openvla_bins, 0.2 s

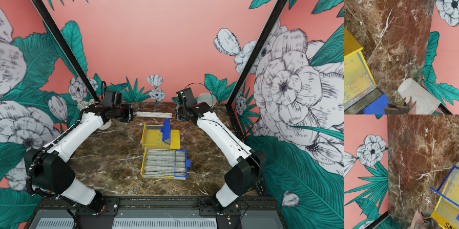R 34 -22 715, -24 -6 97, 4 100 7, 29. L -214 -5 752, 41 3 91, 5 -100 0, 13. Camera 799, 1 -64 -77

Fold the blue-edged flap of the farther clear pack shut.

124 132 130 127 130 111 80 118 120 121 134 118 139 26
